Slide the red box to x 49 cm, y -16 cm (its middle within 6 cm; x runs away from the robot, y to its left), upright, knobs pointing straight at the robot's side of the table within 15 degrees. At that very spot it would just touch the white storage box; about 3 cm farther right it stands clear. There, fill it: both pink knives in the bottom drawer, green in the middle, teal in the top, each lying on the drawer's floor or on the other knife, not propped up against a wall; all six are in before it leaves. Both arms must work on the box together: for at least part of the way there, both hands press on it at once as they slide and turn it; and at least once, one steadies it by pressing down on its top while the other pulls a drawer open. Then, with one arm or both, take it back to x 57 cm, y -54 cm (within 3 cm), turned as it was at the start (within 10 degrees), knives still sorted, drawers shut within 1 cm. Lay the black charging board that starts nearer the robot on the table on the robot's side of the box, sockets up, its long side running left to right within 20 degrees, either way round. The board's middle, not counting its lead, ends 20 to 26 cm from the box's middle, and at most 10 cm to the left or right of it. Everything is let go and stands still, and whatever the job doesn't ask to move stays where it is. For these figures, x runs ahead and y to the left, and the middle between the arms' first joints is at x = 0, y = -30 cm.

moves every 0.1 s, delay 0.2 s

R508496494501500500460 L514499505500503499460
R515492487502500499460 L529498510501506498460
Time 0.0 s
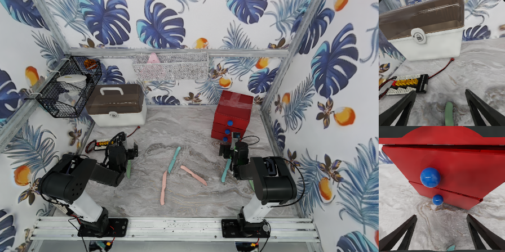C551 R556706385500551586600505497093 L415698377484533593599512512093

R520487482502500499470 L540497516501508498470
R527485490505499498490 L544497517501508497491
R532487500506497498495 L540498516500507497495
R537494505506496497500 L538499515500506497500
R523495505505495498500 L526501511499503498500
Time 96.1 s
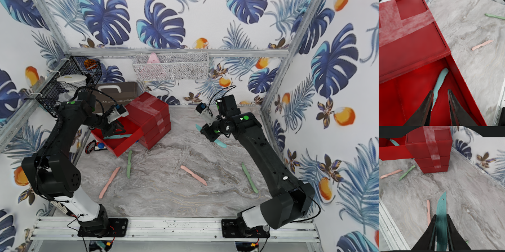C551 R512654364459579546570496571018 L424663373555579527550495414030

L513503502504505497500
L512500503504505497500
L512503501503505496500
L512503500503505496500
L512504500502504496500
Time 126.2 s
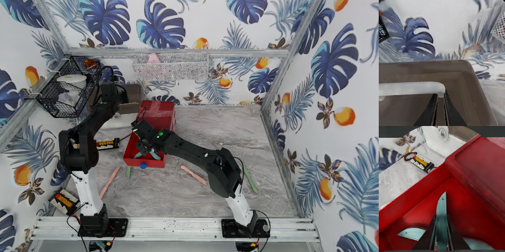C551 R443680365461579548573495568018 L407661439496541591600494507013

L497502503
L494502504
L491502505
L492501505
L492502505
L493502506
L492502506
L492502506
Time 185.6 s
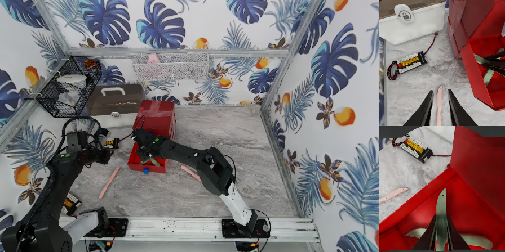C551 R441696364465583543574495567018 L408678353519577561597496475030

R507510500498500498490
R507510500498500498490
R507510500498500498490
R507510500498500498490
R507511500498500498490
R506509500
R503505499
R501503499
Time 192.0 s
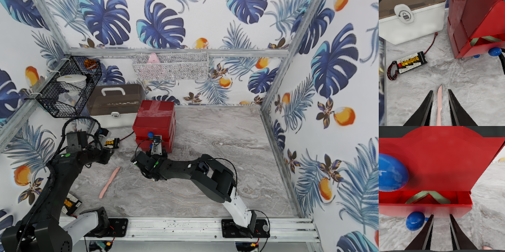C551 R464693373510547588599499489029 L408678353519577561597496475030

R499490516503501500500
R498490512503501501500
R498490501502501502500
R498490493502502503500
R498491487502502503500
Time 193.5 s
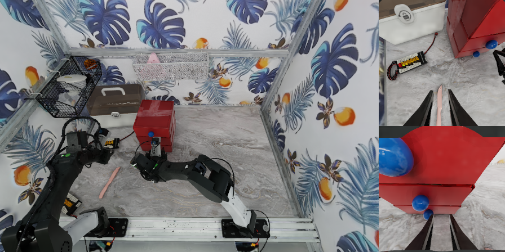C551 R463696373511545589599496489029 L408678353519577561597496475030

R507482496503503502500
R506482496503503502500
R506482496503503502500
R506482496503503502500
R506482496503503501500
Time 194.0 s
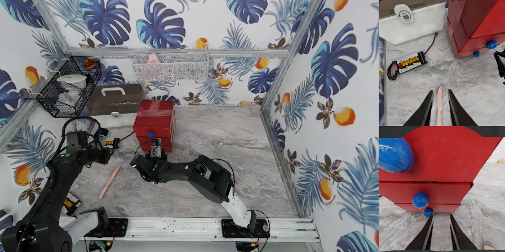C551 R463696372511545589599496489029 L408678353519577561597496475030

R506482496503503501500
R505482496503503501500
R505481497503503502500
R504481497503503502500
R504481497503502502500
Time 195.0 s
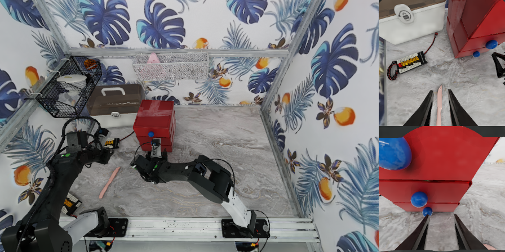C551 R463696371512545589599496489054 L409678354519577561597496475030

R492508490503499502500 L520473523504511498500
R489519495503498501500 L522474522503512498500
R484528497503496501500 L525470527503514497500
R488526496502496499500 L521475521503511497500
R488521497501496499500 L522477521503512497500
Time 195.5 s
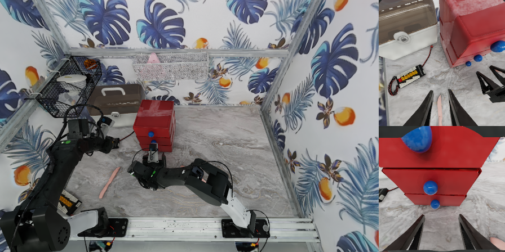C551 R458700367506544590600499494063 L414667364528573562593495464030

R486515500501495501500 L525478521503513497500
R484516502502495501500 L528474528504515497500
R487513502501496500500 L522480521503512498500
R492508506 L524484522503512498500
R494500511 L527487525503513498500
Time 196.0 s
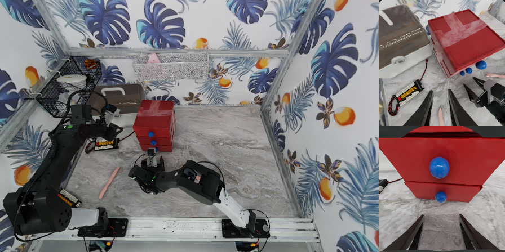C551 R454708367502543590600499498063 L420659372537570561588494453030

R495495515 L531486531503515497500
R495495518 L532490535504515497500
R497496519 L533493535505515497500
R496496518 L533496534505515497500
R496496513 L527496527505513497500
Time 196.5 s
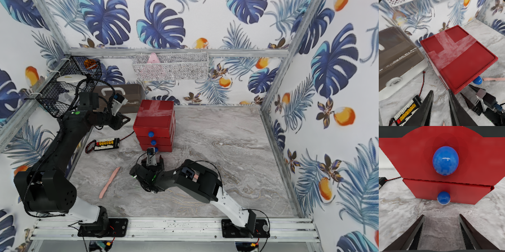C551 R453712370500543590600497501063 L429654385548566558580494440030

R495496511 L523495525506511497500
R495496509 L521494522506510498500
R495496509 L522493522506510498500
R495497508 L521495520505509498500
R496496508 L518497516504508498500
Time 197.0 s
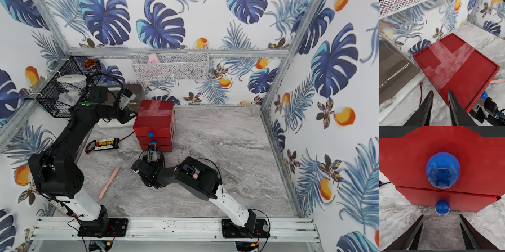C551 R453712375500543590600497501063 L436654393556564554573493432030

R497496507 L516497514504507498500
R497496506 L515496513504506498500
R496496506 L514497513504506499500
R496496506 L515497512503506499500
R496496506 L515498513503506499500
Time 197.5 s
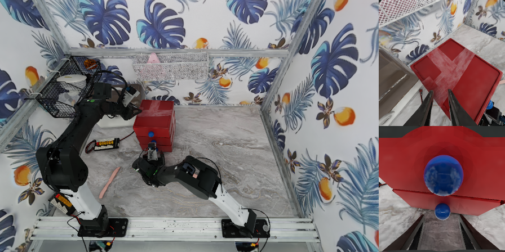C551 R453712376500543590600497501063 L439654398560561552569494428030

R496496505 L513499509502505499500
R496496504 L511500506502504499500
R496496503 L509500504502504499500
R496497503 L509499504502504499500
R497497503 L509500504501503499500
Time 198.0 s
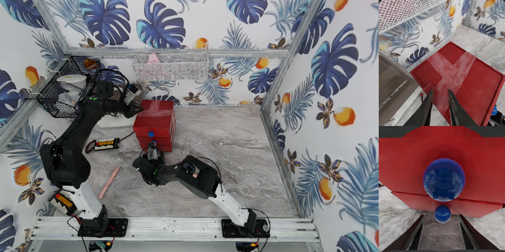C551 R453712378500543590600497502063 L441654401561560551567495426030

R497497503 L508500504501503499500
R497496503 L508500504501503499500
R497496503 L508500504501503499500
R497496503 L508500504501503499500
R497496503 L508500504501503499500
R497496503 L507500503501503499500
R497496503 L505499502
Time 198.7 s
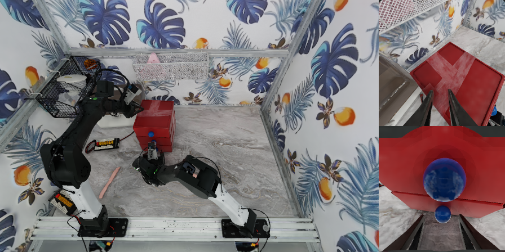C551 R453712378500543590600497502063 L442654401562560551566495425030

R497497502 L503498501
R499499501 L501498501
L501498501
L501499501
L501499501
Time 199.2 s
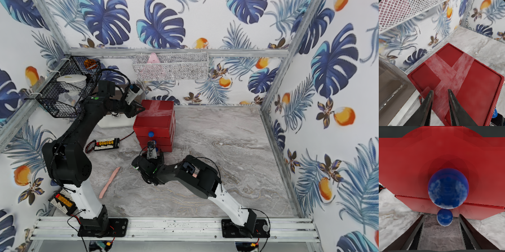C551 R452710378499543590600498501063 L443654402564559549564495424030

L501499501
L501498501
L501499501
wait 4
R501500501501500500460 L501510501
R501500503501501500460 L501521501
R501500503501501500460 L501532501
R499500502500500501472 L500537499
R499500501500500501472 L500533501
R499500501500500501472 L499535500
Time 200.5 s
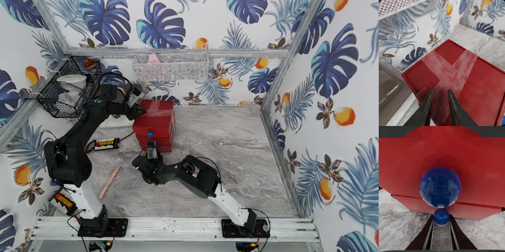C551 R453711379500542591600498501029 L444660402564559549564495423030

L497535496496498502500
L495535494492497504500
L493534492490496504500
L492535491488496505500
R498500487 L492536491488496505500
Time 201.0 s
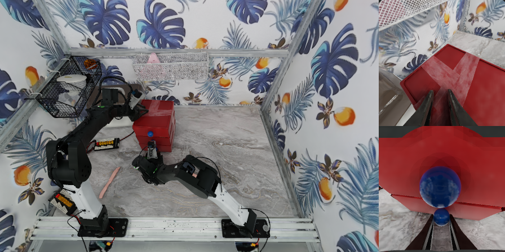C551 R453711379500542591600498501029 L446660404568550553561501420030

R497501473 L492535490488496505500
R498501460 L492536490488496505500
R499502448 L492536491488495505500
R500502453 L492536491488495505500
R500502452 L492536490487495505500
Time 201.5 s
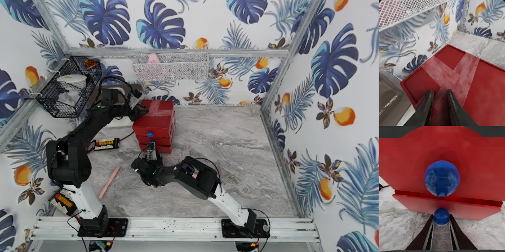C551 R452711375501541591600498500029 L446660404569550553560501420030

R501501451 L491536490487495505500
R502501460 L491536490487495505500
R503502458 L491536490487495505500
R503502458497499500490 L491536490487495505500
R503502457497499500490 L491536490487495505500
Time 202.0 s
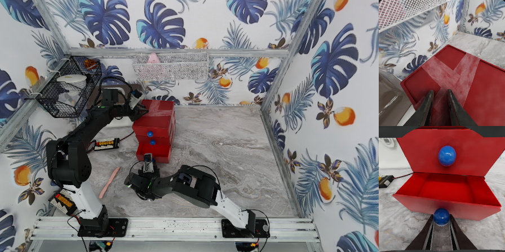C551 R451711361502540592600498499029 L446660405569550553560502420030

R503502456497499500490 L492536490487495505500
R504501461497499500490 L492534491487495505500
R505501465497499500490 L492534491487495505500
R505501471496499500490 L491526491487495505500
R506501475496499499490 L492518490487495505500
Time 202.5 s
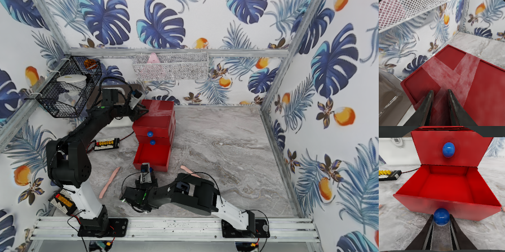C551 R449711349501540592600498499028 L446660405569549553560502420030

R506501481496499499490 L492511490487495505500
R506501486496500499490 L492506491488496505500
R506501490496500499490 L492502492490496504500
R506501492497500500490 L494498495493497503500
R506501493497499500490 L495495496496498502500
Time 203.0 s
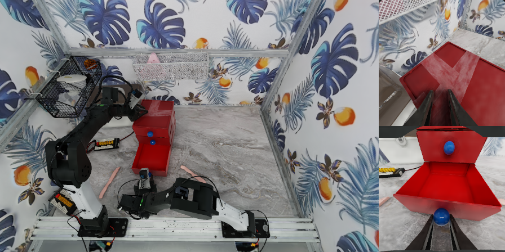C551 R449711342501540592600498500028 L445660403567554552562499421030

R506501493497499499490 L496492498498498501500
R506501493497499499490 L497489500
R506501493497499499490 L497486501
R506501492497499499490 L497484502
R506501492497499499490 L497488502
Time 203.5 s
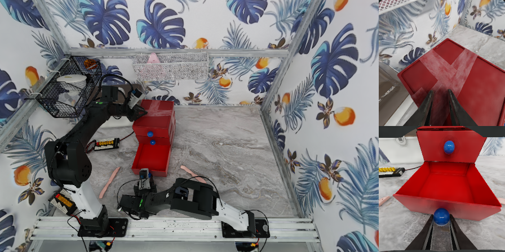C551 R449711342501540592600498500028 L445660401565559549563495422030

R506501493497499499490 L497492502
R506501492497499499490 L497494502
R506501492497499499490 L497494502
R506501492497499499490 L497493502
R506501493497499499490 L497493503
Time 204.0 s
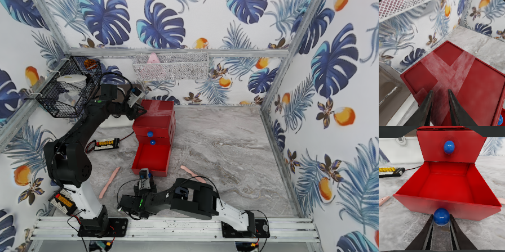C551 R449711342501540592600498500028 L445658401565559548563495422030

R506501493497499499490 L497493503
R506501493 L497493503
R506501493 L497493503
R505501493 L497493503
R505500494 L497493503
R505500494 L497493503
R505500494 L497494502
R505500494 L497494502
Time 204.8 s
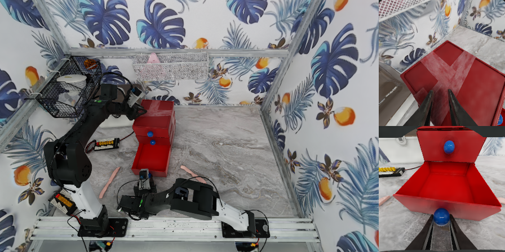C551 R449711341501540592600498500028 L445658401565559549563495422030

R505500494 L497495502
R505500494 L497495502
R505500494 L497495502
R505501495 L497495502
R504501498 L497495502
R503500500 L498495502
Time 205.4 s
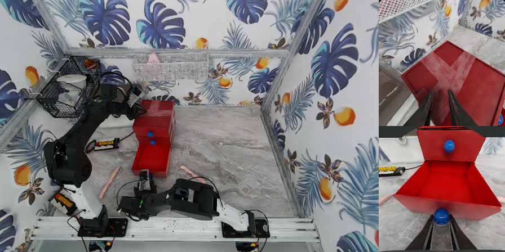C551 R449711340500541591600499500028 L444658401565559549563495423030

R502500501 L499496501
R502500501 L499497500
R502500501
R502500501
R502500501
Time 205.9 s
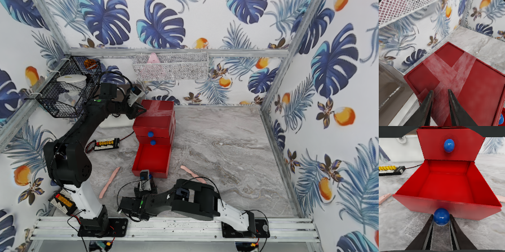C551 R450711340500542591600499500028 L444657402564559550563496423030

R502500501
hold
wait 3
L496496486499498501510
L492494472497495502510
L489492459496493502506
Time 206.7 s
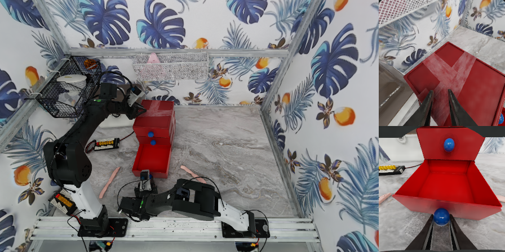C551 R450711339500542591600499501028 L444657402564559549563496423030

L487488452497492502500
L486488452497492502500
L485494455496491502500
L482504457495491502500
L479512457494490502500
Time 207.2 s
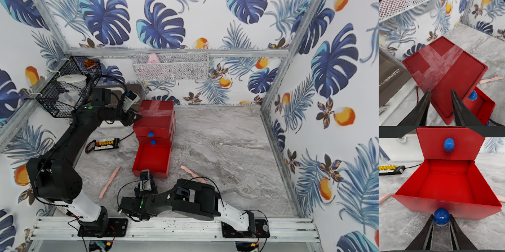C551 R450711339500543591600499501028 L441653387559562552569496428039

L478514460494490502500
L477517463495490502500
L477520464495491503500
L476524465495491503500
L476526466495491503500
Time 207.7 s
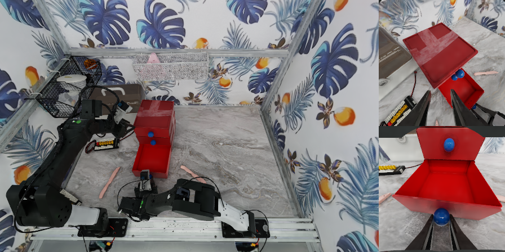C551 R450711339500543590600499501028 L434655372551566555576494436039

L476527466495491502500
L476528466495491502500
L476529466495492502500
L476529466496492503500
L476530465496493503500
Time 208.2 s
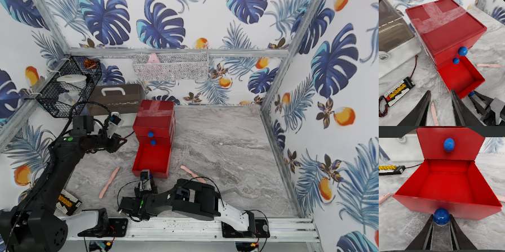C551 R450711339500543590600499501028 L425664359543570557584493445039

L477530465496493503500
L478530465496494503500
L479530465495495503500
L479531464495495503500
L480531463495496503500
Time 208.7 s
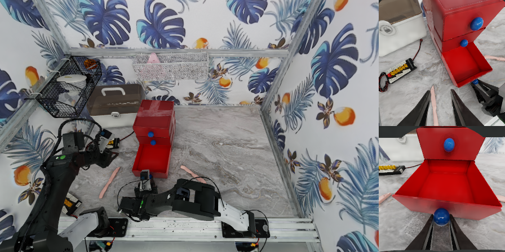C551 R450711339500543590600499501028 L416672348535573558589493456039

L482532462495496503500
L484531462495497502500
L486531462495498501500
L489530465495499500500
L497523473496502499500
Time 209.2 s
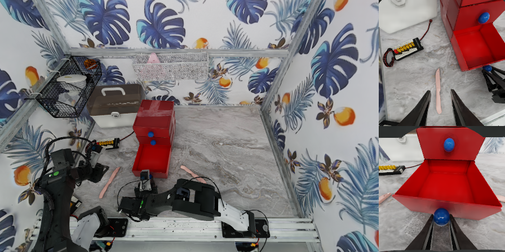C551 R450711339500543590600499501028 L404683334521578558595496470039

L501520478497503499500
L502517481499503498500
L501518481499502498500
L503516483499503497500
L505513486499504497500
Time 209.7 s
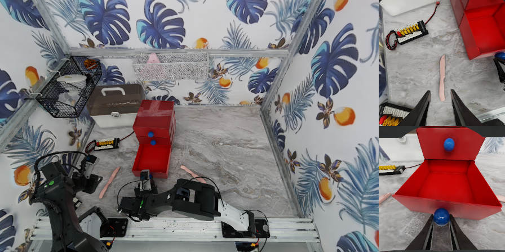C551 R450711339500543590600499501028 L398690325515581556597499476039

L507511489500504497500
L508511490500503497500
L508512491500503496500
L507511491500502496500
L507510492500502496500
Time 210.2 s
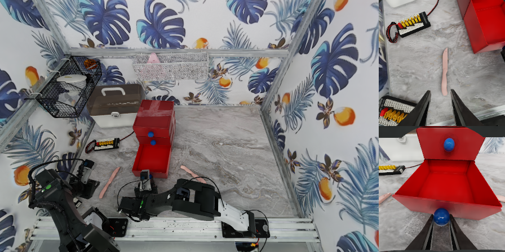C551 R450711339500543590600499501028 L395693321512583555597500478039

L509509494500502496500
L511508496501503495500
L511507497501503495500
L511506497501502495500
L511506498501502495500
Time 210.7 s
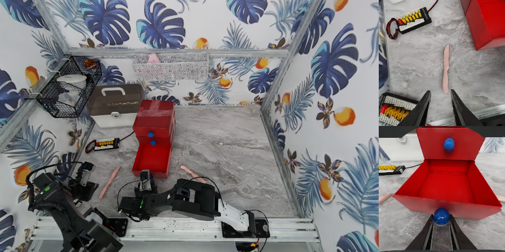C551 R450711339500543590600499501028 L394694319511583555598502478039

L511506498501502494500
L511506498501502494500
L511506498501502494500
L511506498501502495500
L511506498501502495500
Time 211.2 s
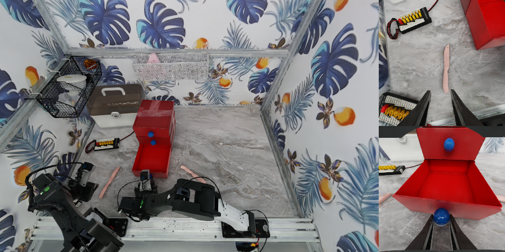C551 R450711339500543590600499501028 L394694319511583555598502478039

L511506498501502495500
L511506498501502494500
L511505498501502494500
L514515510501502494500
L517525521501503495500
L516527523501502495500
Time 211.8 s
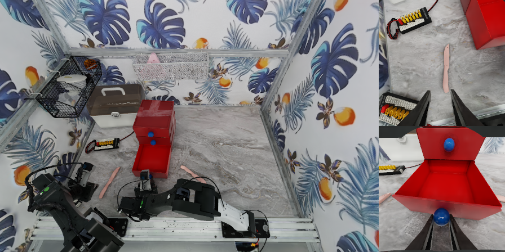C551 R450711339500543590600499501028 L394694319511583555597501478039

L508527527501498497500
L501526531501496499500
L501525529502497500500
L499524526502496500500
L497519523503495501500
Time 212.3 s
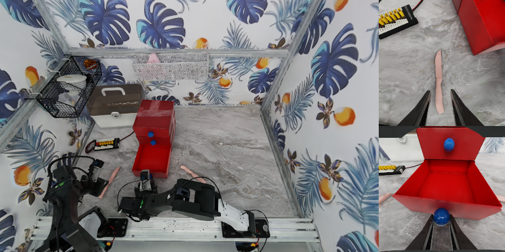C551 R450711339500543590600499501028 L400703326520583553595496471039

L499517520504496501500
L499515516504497501500
L500514511503498501500
L500513508
L501512506
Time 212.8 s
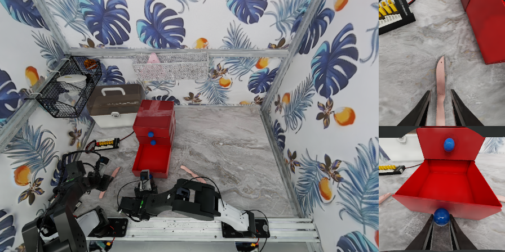C551 R450711339500543590600499501028 L401711334520583552596495473039

L502512504
L503512503
L503513502
L503511501
L502508499
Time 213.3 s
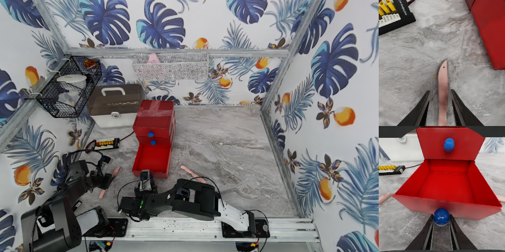C551 R450711339500543590600499501028 L401714338519582554596496473039

L502506498
L502505497
L503506495
L504507495
L504507495
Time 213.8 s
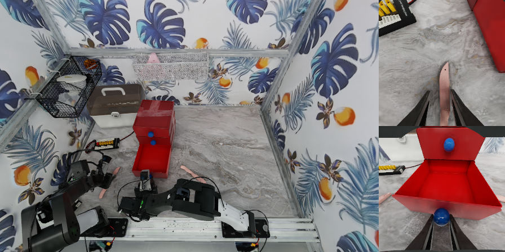C551 R450711339500543590600499501028 L401715339518582555596497473039

L504507494
L504507494
L504507494
L504507494
L504507494
L504507494
L503505495
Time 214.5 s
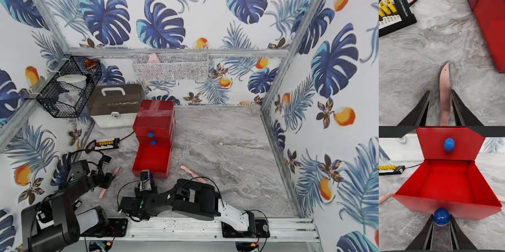C551 R450711339500543590600499501028 L401715339518582555596497474039

L502502498
hold
hold
hold
hold
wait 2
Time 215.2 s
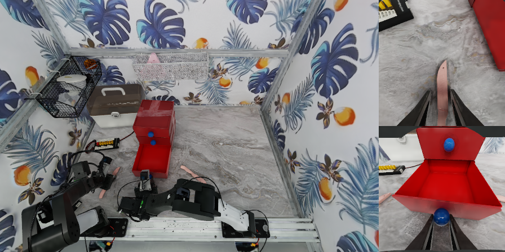C551 R450711339500543590600499501028 L401717338518582554596496473039

hold
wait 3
R500500500500500500516 L500501499499500500460
R500500500500501500516 L500501499499500500460
R500500500500501500515 L500501499499500500482
R497499500500501504500 L501501499499500500483
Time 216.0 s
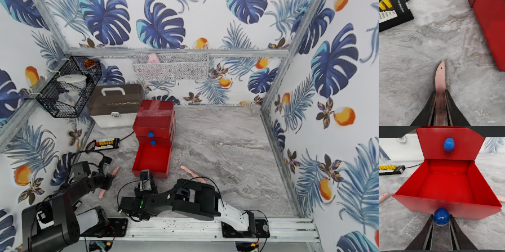C551 R451711339500543590600497501036 L401717338518582555596496473018

R495498501501501506500 L501501499499500500483
R494497501501501507500 L500501499499500500483
R494497501501501507500
R494497501501501507500
R494485496501501508500 L500493498
